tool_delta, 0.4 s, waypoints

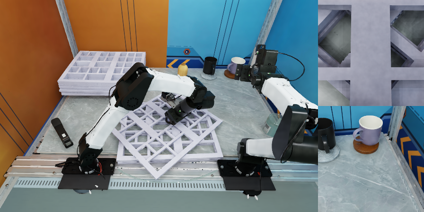R 409 434 715, 24 39 89, 97 -4 -24, 93. L 67 623 613, -34 85 39, 72 -2 69, 59. Camera 676, 1 67 74, 100 -1 0

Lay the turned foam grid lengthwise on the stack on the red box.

R500500500500500500500 L497498505503500503501
